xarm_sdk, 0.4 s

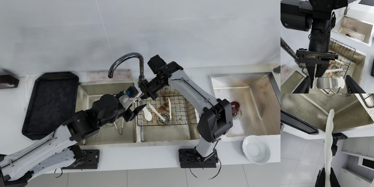R 258 7 203, -35 74 -57, -76 -58 -29, 8. L 219 -5 292, 51 -73 -45, -82 -58 0, 61. Camera 10 -13 885, 37 0 -93, -1 -100 -1
right.set_servo_cartesian([257.6, 7.1, 202.7, -153.1, 50.0, -31.2])
right.set_gripper_position(71)
left.set_servo_cartesian([218.6, -4.7, 292.1, 179.4, -62.9, -54.3])
left.set_gripper_position(547)

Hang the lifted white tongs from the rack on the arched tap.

right.set_servo_cartesian([257.7, 7.1, 202.8, -153.1, 50.0, -31.2])
right.set_gripper_position(0)
left.set_servo_cartesian([219.3, -4.5, 292.4, 178.8, -63.0, -53.7])
left.set_gripper_position(501)
